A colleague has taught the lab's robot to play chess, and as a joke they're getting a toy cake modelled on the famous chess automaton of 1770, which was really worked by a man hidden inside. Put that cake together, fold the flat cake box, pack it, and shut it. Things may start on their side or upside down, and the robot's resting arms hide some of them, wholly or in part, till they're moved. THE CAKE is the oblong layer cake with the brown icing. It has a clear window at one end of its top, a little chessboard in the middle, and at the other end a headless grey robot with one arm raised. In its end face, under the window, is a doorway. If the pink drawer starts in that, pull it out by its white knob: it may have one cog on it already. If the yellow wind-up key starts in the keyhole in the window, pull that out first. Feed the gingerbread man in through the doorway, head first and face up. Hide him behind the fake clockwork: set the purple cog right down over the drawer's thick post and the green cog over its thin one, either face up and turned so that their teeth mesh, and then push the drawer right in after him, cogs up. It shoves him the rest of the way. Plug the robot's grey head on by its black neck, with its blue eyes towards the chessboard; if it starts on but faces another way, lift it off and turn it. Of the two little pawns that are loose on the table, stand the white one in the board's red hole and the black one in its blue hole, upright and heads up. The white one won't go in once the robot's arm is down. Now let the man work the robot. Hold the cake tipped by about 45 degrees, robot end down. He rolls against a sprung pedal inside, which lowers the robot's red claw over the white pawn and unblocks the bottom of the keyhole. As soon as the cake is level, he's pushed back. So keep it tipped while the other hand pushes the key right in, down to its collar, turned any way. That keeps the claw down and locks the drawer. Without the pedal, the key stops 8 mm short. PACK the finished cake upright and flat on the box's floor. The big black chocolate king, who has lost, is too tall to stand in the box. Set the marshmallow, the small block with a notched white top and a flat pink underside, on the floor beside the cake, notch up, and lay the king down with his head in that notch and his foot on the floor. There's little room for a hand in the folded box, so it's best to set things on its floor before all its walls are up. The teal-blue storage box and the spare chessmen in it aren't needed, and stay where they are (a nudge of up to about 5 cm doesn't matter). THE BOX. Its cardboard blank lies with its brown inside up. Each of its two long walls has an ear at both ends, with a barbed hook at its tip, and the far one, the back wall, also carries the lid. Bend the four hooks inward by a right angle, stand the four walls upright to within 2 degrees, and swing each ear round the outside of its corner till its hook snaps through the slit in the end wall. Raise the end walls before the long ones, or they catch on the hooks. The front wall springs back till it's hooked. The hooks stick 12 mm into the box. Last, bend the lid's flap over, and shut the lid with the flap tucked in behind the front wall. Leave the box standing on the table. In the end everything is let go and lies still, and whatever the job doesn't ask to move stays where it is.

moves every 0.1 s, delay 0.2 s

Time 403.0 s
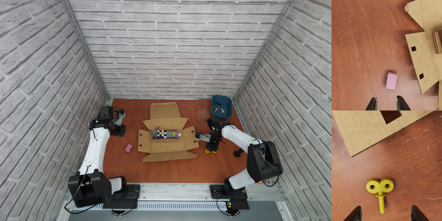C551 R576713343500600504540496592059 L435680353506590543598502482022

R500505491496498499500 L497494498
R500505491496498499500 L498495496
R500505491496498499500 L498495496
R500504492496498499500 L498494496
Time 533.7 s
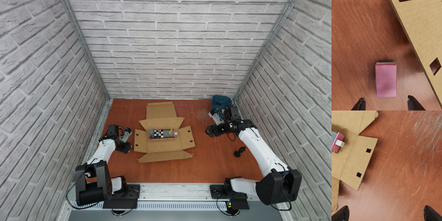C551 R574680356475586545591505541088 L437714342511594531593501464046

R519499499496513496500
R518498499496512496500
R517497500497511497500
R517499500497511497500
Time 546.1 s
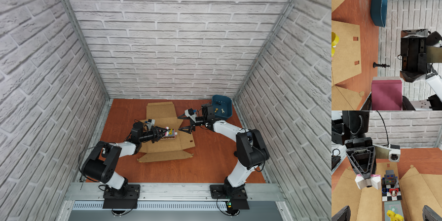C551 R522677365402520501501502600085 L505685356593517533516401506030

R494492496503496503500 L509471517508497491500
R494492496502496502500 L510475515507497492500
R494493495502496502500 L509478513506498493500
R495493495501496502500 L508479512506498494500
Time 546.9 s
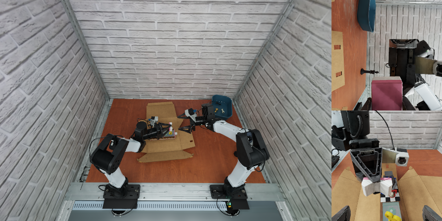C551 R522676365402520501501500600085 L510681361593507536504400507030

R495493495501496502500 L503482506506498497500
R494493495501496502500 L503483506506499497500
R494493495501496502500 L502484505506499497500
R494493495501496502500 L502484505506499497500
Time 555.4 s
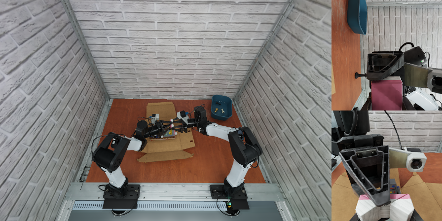C551 R510679364402518501501500600049 L512676364593501537500400501030

R500500497
R500499497
R500499497
R500499497
R500500497
R500499497
R500499497
R500499497
R500499497
R500499497
R500499497
R500500497
R500500497
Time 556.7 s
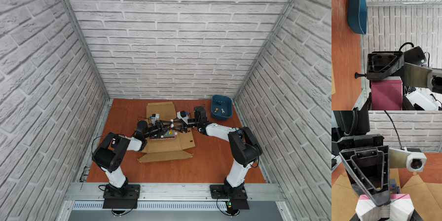C551 R510679364402518501501500600049 L512676364593501537500400501030

R500500497
R500500497
R500500497
R500500498
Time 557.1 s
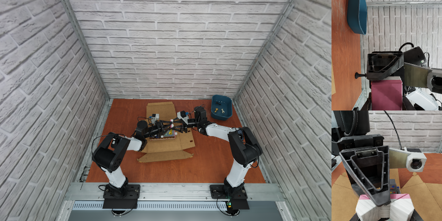C551 R510679364401517501501500600049 L512676364593501537500400501030

R500500498
R500500498
R500500498
R500500498
R500500498
R500500498
R500500498 L500500500499499500518
R500500498 L500500500500499500518
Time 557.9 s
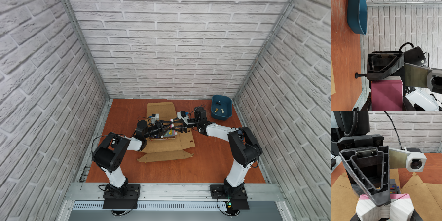C551 R510679364401517501501500600049 L512676364593501537500400501030

L500500498500500500511
R501502504 L501499495
R501502505500503498500 L502499493500504500500
R501502505500503498500 L503500492500505500500
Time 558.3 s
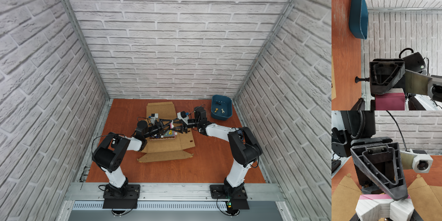C551 R510679362401516497497500600049 L511676366591501541501400501047

R501502505500503498500 L503499492500505500500
R501501505501503499500 L503499492500505500500
R501500505501503499500 L503499492500505500500
R501500505501503499500 L503499492500505500500
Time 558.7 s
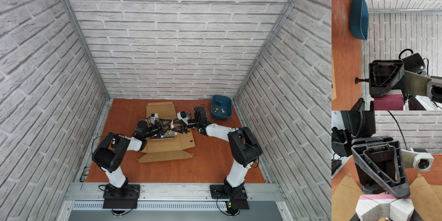C551 R510679362401516497497501600049 L511677366591501542501400501047

R501500505501503499500 L503498492501505500500
R501500505501503499500 L503498492501505500500
R501500505501503499500 L503498492501505500500
R501500505 L503498492501505500500
R501500504 L503498492501505500500
R501499503 L503498493501505500500
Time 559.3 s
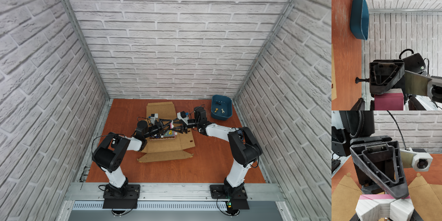C551 R510679363401517499499501600049 L511677366591502542501400502047

R500499502 L502498493501504500500
R501499502 L502498495
R501499502 L501498496
L501498496
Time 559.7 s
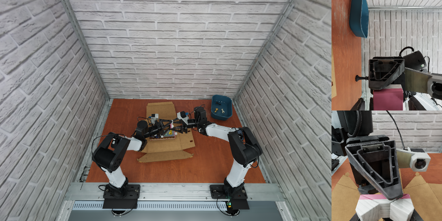C551 R510679363401517499499501600049 L511677365592502540501400502047

L501498496
L501498496
L501498497
L501498497
L501498497
L500498497
L500498497
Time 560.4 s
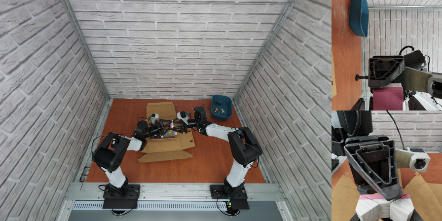C551 R510680363401517499500501600049 L512677364592502539501400502047

L500498497
L500498498
L500498498
L500498498
L500498498
L492498495
L484499492
L475499487
L468501485
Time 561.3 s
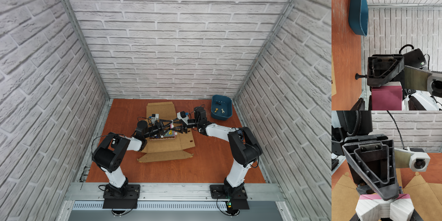C551 R510680363401517499500501600049 L511676364593501538501400502047

L465501484501501503500
L464501482502502506500
L465502485502503513500
L468508487501504520500
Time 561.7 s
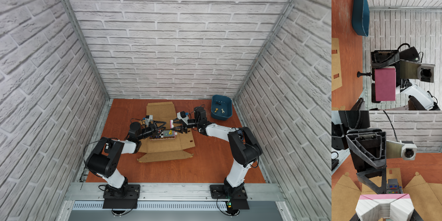C551 R510680363401517499500501600049 L501675361592502540502400501047

R508504490501500493500 L470514489499504525500
R516510480501500487500 L470517491498504528500
R520516474502499480500 L469523489496504529500
R521521472502499475500 L468527486494505529500
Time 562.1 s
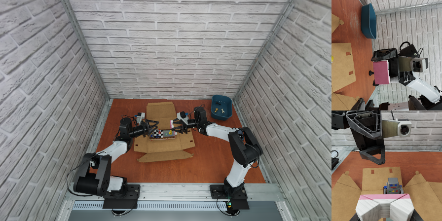C551 R511680362402520499500501600049 L489671360590514541519402493047

R519530474500499471500 L468527483494505529500
R518536476498499469500 L467524482495504529500
R515536475498499468500 L466523483496504530500
R513535475498498468500 L464522484496503530500
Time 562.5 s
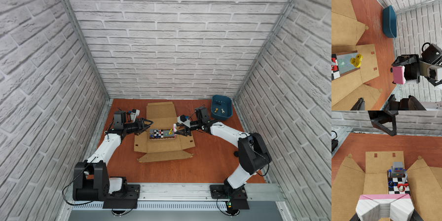C551 R516683357409540502500496600049 L479672360584537540544411491047

R513531477499499469500 L463521485496503530500
R513529480500499469500 L462521486495503530500
R512528483500500469500 L462519487495502530500
R511528485500500469500 L462518488496502530500
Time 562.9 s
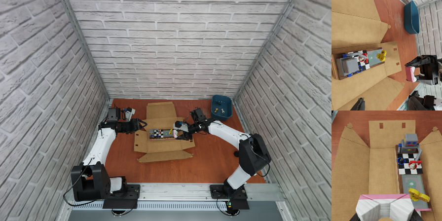C551 R518691351424565501498496600049 L468673358571558541567426488047

R510530487500500468500 L461516488497502529500
R510535488498501467500 L460514489497502529500
R510538489497501467500 L459512491497502529500
R511537490497502467500 L459510492498501530500
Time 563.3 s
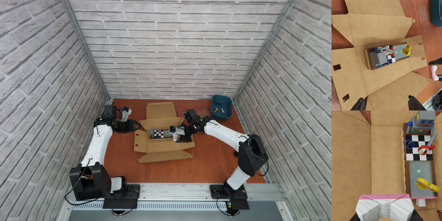C551 R519695348445583504495492600049 L458676357553574541584448486047

R510535492498503467500 L458509492498501530500
R509533493498503467500 L457509491498501530500
R507532495498503466500 L456505492499501530500
R506532496498504466500 L457502492500501530500
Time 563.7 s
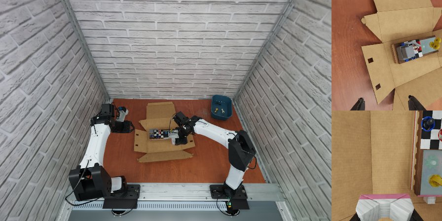C551 R518703347471596504492493599049 L447677356532585541595473484047

R510525495498504474500 L468500493500500522500
R509523496498504476500 L479499494500500514500
R508519498497503478500 L487500496499499508500
R501519501498503479500 L492501497498499504500
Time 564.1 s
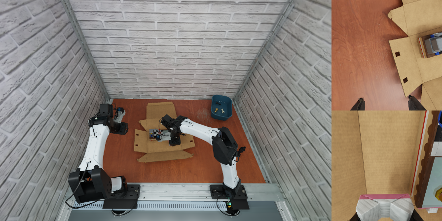C551 R515710349495600506491493599049 L437678355511590542598496482047

R505519495497502483500 L494501497498499503500
R512520489496502486500 L495501497
R514518489496502489500 L495501497
R510519492496501491500 L496501497
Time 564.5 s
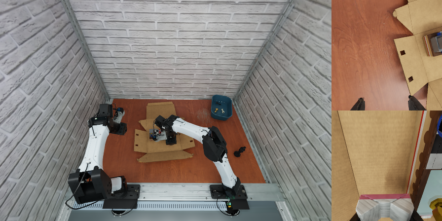C551 R512713351508599508492493599049 L436678355508590542598500482047

R508522492496501492500 L496501497
R507523492496501492500 L496501497
R506522492496501493500 L496501497
R505520493497501494500 L496501497
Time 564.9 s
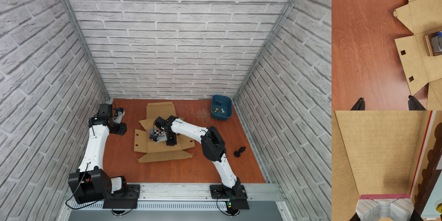C551 R513715351511599507492494599049 L436678355508590542598500482047

R505518493497501495500 L497501497
R505516492497501495500 L498500498
R505515492497501495500
R506515491496501494500
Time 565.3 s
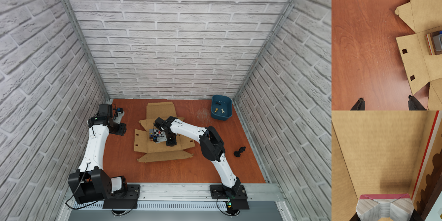C551 R513717352512599507492494600049 L435678354507591541598501482047

R506515491496501494500
R506515491496501494500
R506514491497500494500
R506512491497500495500
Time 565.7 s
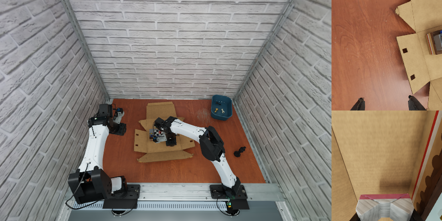C551 R513717352512599507492494600049 L435678354506591541598501482047

R506511492497500495500
R506509492497501496500
R506509493497501496500
R506509493497500496500
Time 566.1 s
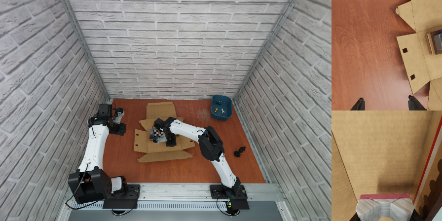C551 R513718351513599507492494600049 L435678354506591541598501482047

R506509493497500496500
R506509493497500496500
R506509492497500496500
R506509492497500496500
R506509493497500496500
R506509493497500496500
R506509493497500496500
R506509493497500496500
R506509493497500496500
R506509493497500496500
R505507493498500496500
R504504494498500497500
R503502496
R503501498
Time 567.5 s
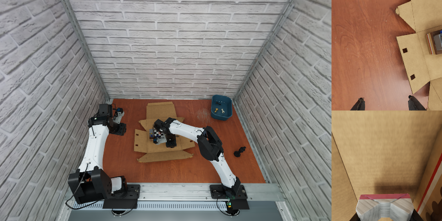C551 R514720350516599505492496600049 L435678354506591541598501482047

R502500499
R502501499
R502504499
R502507500
R502510500
R501509500
